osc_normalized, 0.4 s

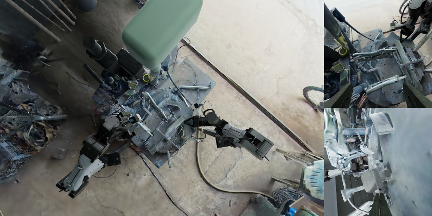R 162 -134 880, 11 93 -35, -8 -35 -93, 3. L 220 137 1143, 25 -66 -71, -93 -36 0, 78. Camera 212 0 2073, 5 0 -100, -16 -99 -1

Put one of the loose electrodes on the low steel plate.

[0.011, -0.062, 0.054, 0.042, -0.022, -0.048, 1.00, 0.000, 0.000, 0.000, 0.000, 0.000, 0.000, -0.68]
